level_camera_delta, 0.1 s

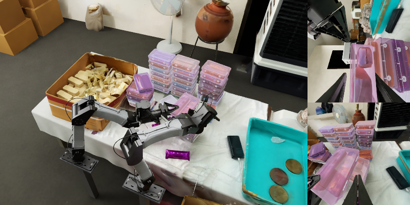R 218 888 787, 19 43 88, 95 14 -28, 3. L 115 928 824, 96 2 27, -2 100 0, 58. Camera 1200, 0 72 69, 100 0 0

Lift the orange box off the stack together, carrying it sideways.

R501499500500500500499 L506507494500503500530
